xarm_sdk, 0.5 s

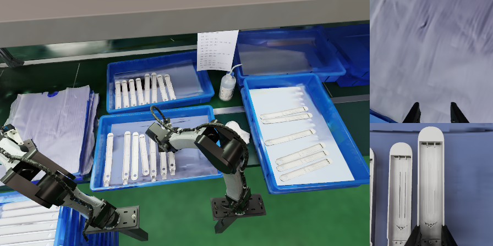R 309 4 38, 49 1 -87, 3 -100 0, 25. L 258 555 165, 43 21 -88, 46 -89 1, 36. Camera -170 -40 939, 54 -4 -84, -10 -100 -2
right.set_servo_cartesian([308.7, 3.9, 37.8, 179.9, -29.2, 1.5])
right.set_gripper_position(229)
left.set_servo_cartesian([258.4, 555.2, 164.8, 179.1, -28.7, 27.8])
left.set_gripper_position(325)

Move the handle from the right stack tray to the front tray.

right.set_servo_cartesian([307.5, -1.2, 30.9, 179.2, -28.8, 1.1])
right.set_gripper_position(131)
left.set_servo_cartesian([258.4, 555.1, 164.9, 179.2, -28.8, 27.7])
left.set_gripper_position(317)
